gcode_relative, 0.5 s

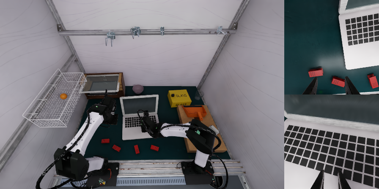R 295 36 54, 63 30 -72, 30 -94 -13, 21. L 257 252 166, 25 -2 -97, -12 -99 -1, 43. Camera -134 52 890, 66 0 -75, -1 -100 0

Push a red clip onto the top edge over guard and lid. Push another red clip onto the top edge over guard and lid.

T1 G91 G1 X-31.7 Y3.5 Z1.3 A-19.3 B-1.4 C22.9 S33.3
T2 G91 G1 X-21.5 Y27.3 Z-31.8 A-3.5 B5.7 C28.4 S44.5
